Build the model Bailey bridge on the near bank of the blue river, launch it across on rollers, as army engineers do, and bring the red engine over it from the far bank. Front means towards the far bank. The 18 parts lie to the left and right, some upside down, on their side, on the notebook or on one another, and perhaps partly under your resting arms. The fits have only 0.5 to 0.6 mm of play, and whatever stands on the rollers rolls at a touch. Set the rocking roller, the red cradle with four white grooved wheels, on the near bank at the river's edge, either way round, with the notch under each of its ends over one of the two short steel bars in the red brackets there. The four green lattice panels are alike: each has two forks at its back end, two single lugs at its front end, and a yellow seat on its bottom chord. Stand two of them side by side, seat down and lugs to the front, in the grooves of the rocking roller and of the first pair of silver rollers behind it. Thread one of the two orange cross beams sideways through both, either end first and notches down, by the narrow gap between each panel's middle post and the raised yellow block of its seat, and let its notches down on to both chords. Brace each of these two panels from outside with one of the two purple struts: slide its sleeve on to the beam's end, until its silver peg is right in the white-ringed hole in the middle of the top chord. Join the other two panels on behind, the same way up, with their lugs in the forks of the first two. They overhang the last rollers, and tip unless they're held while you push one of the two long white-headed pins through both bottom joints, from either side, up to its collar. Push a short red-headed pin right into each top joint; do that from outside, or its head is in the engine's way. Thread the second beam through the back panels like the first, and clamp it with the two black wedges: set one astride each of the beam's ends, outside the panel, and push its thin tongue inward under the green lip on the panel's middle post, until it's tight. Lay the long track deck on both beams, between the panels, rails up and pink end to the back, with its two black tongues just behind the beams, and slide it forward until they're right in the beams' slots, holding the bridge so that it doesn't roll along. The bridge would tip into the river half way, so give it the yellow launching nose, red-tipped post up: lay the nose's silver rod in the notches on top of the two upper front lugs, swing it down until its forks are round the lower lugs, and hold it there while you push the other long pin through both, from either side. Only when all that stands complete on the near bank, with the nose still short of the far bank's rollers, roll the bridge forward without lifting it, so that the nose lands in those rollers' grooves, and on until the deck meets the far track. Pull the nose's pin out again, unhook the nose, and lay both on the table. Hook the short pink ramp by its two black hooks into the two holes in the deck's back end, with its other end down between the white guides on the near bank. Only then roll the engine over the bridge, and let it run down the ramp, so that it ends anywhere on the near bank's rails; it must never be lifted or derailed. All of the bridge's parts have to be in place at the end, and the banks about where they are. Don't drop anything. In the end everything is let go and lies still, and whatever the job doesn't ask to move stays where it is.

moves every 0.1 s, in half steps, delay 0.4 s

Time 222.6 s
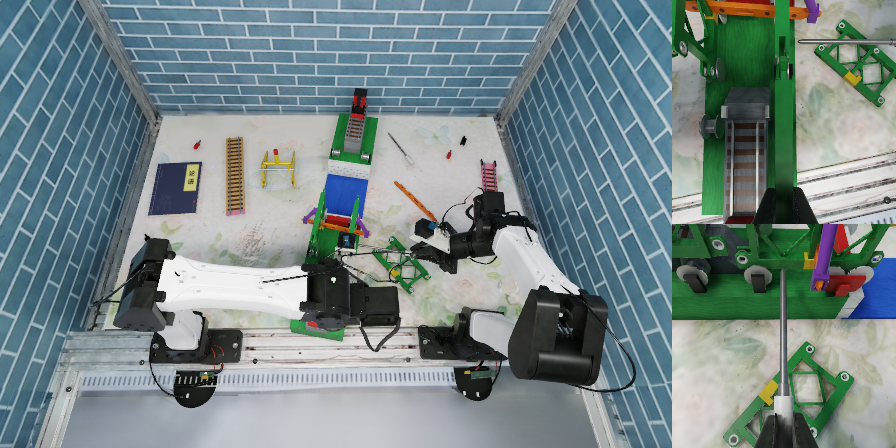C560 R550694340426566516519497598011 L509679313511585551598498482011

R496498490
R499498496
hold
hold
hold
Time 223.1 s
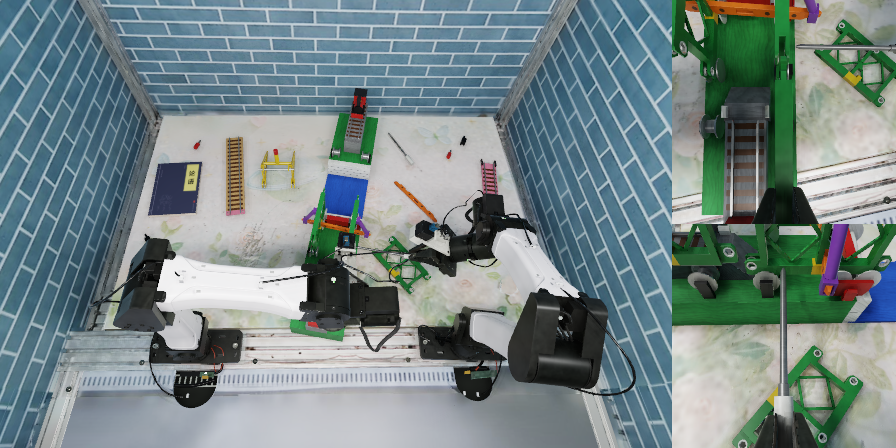C560 R549694338424564515519499598011 L509679313511585551598498482011

hold
R498500501
R495502504
R490502504
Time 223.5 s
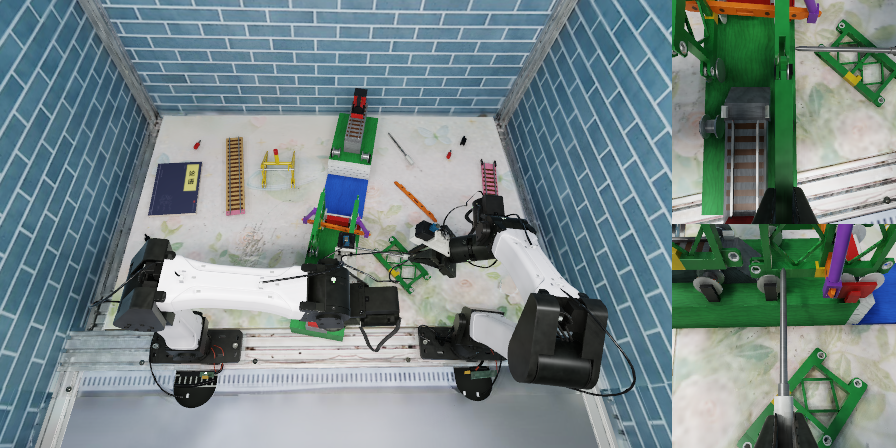C560 R549694338424563514519500598011 L509679313511585551598498482011

R486502505500498497490
R482500507
R486500512
R488500513
R491502514
R491504511
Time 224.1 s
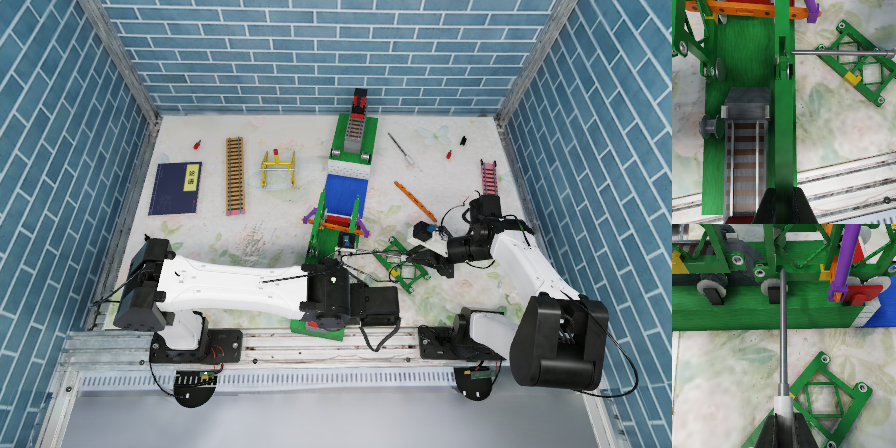C560 R547694337423563513518501598011 L509679313511585551598498482011

R495506510502504496490
R497506508503502495490
R501506507503502495490
R501506507503502495490
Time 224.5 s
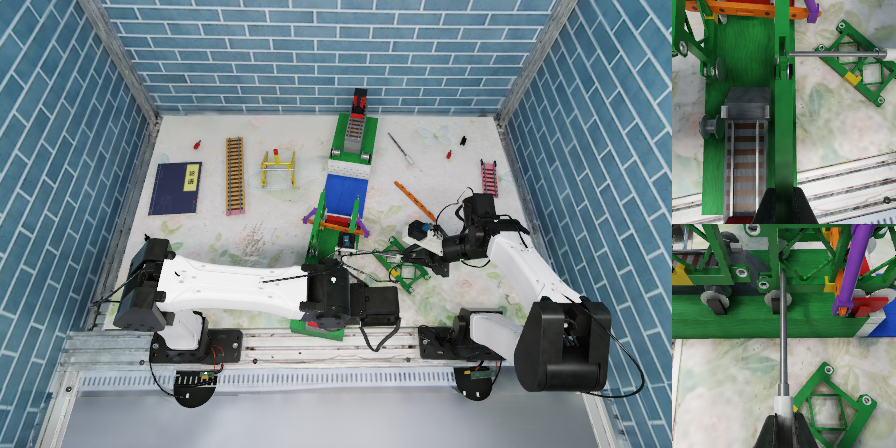C560 R544693337423562512517502599011 L509679313511585551598498482011

R504506507503502495490
R502506509503502495490
R502506509503500495490
R504506507505500493490
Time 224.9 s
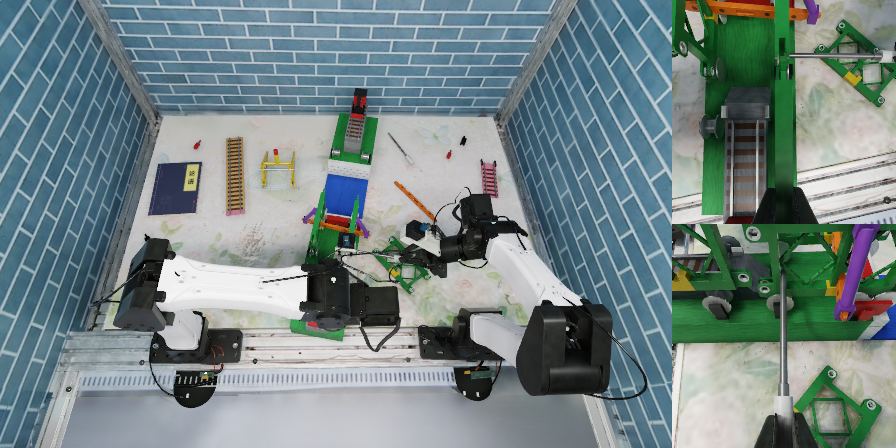C560 R543693337422562512517503598011 L509679313511585551598498482011

R504506507503500495490
R504504507
R502502506
hold
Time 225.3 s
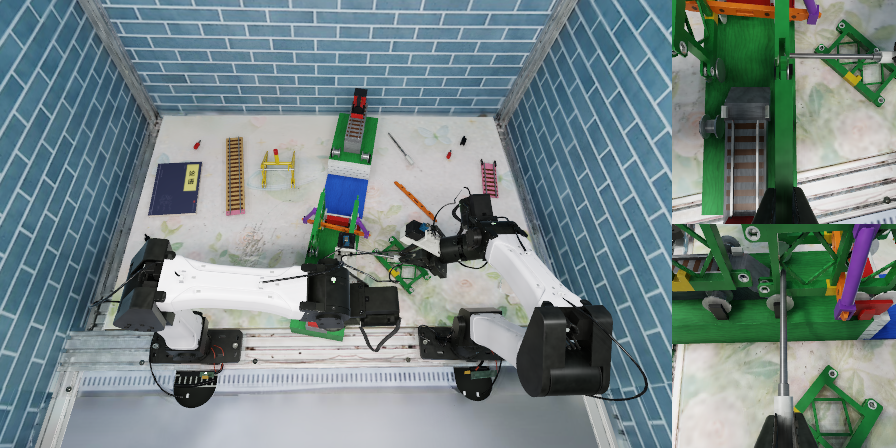C560 R543693337423562512517503598011 L509679313511585551598498482011

hold
hold
hold
hold
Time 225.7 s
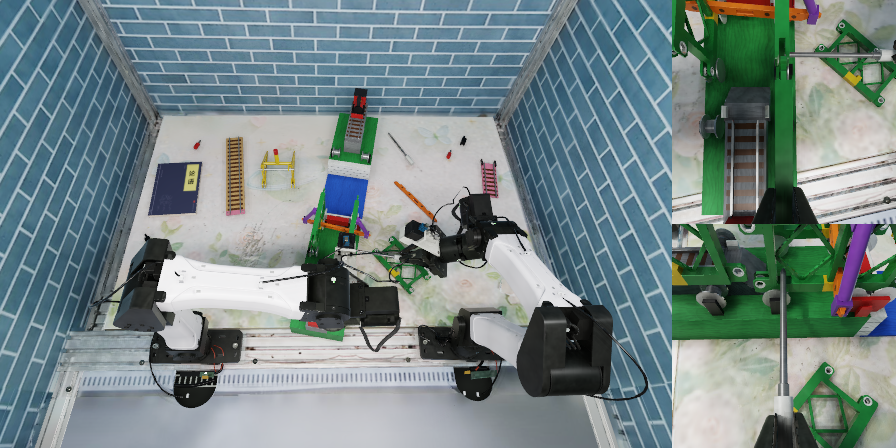C560 R543694337424564513518501598011 L509679313511585551598498482011

hold
L497502497
L495502494498500501490
L495502494
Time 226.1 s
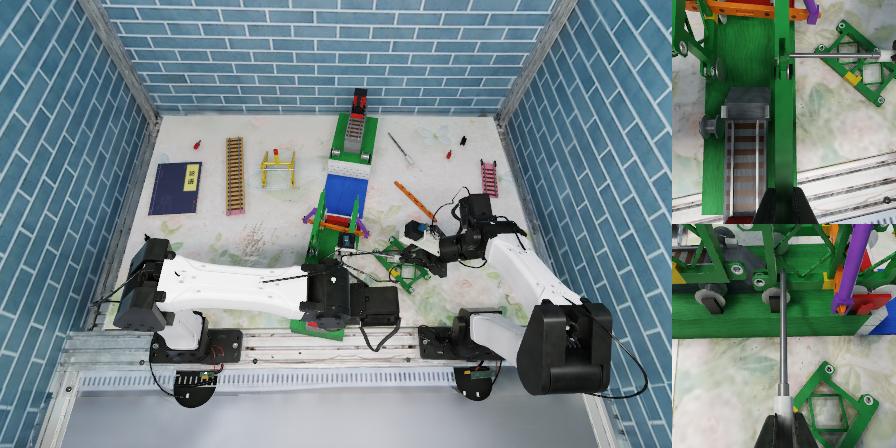C560 R544694338424564513518502598011 L509679313511585551598498482011

L496502495
L496502495
L495502494
L495502494
L496502495
L495502497
L496502498
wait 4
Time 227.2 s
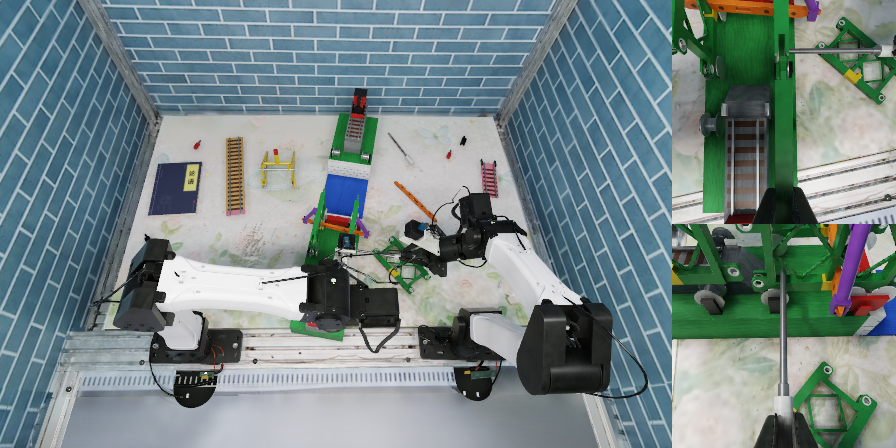C560 R544694338424564513518502598011 L509679313511586551598498482011

hold
L498504501
L498506501
L500508500
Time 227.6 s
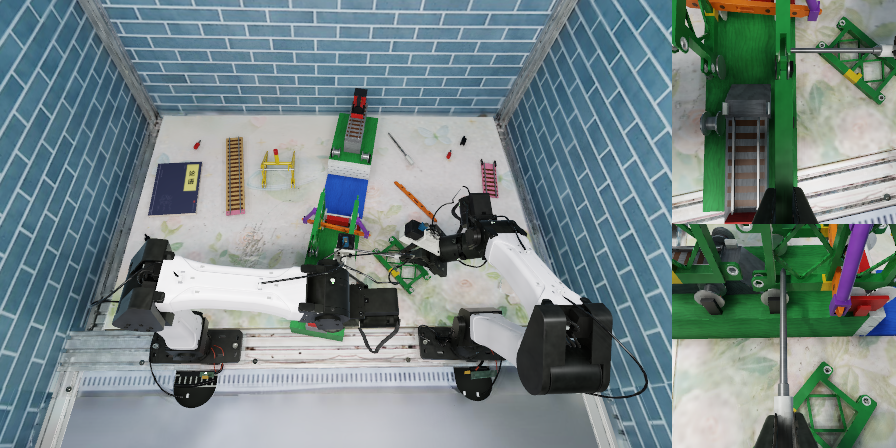C560 R544694338424564513518501598011 L509679313511586551598498482011

L500508500500500503490
L503508500
L506510500
L506512500500500503490
L506514500
L506516500500500506490
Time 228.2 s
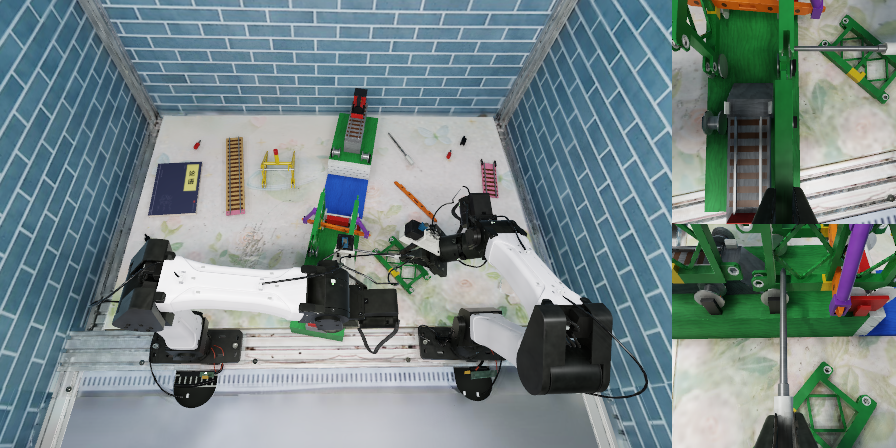C560 R544694338424564513518501598011 L508680313510586550598499482011

L506516500
L506518500500500506490
L506516500500500506490
L506516500
L506516500500500506490
L506516500
L504514502
L504506502
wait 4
